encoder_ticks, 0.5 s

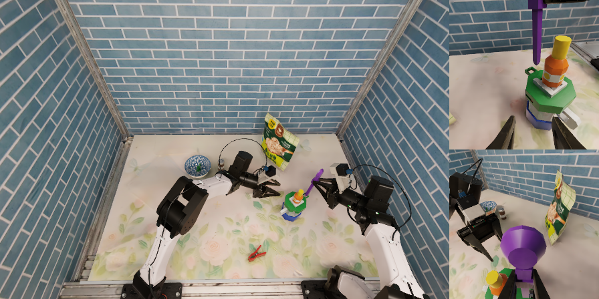R joints -20 57 38 -13 -55 -23, 303 -269 222, 73 60 -31, 61 -79 -8, 16. L joints -39 129 87 10 58 26, 334 -150 122, -18 -94 -28, -98 18 2, 42. Camera -112 71 916, 63 -2 -77, -2 -100 1
1815,2700,2475,1897,1421,1781,16,1605,3512,3034,2166,2703,2347,42

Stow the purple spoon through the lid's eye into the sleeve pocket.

1830,2697,2442,1978,1438,1798,2,1605,3510,3036,2166,2703,2347,41
